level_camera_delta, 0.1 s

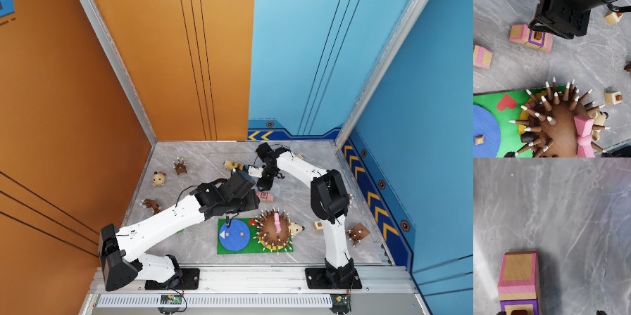R 117 811 509, -19 98 6, 30 0 95, 56. L 48 649 335, 48 78 40, 87 -50 -6, 56. Camera 884, 0 76 65, 100 1 0

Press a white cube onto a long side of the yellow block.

R491489537512499530499 L500500500500500500499
